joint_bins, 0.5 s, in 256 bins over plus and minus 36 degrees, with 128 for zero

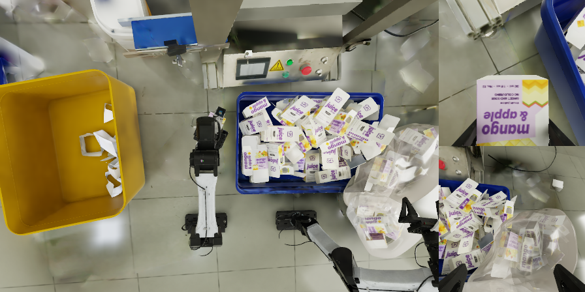R joints -66 89 123 -88 -37 -55, 218 -459 415, 75 -18 -64, -6 -98 20, 95. L joints 0 110 103 -61 9 22, 453 191 184, 37 -16 -91, -40 -91 0, 67. Camera 476 221 1063, -11 -6 -99, 0 -100 6

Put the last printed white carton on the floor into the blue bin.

128 128 128 128 128 128 255 124 154 224 62 115 98 175
